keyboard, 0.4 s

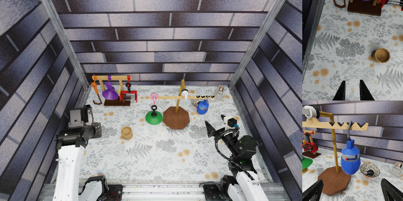R 321 663 407, -37 -1 93, 93 -3 37, 93. L -276 666 358, -7 82 57, 99 -1 13, 23. Camera 893, 0 78 63, 100 0 0

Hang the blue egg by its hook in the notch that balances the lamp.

R> a1 r1 w1 L> x1
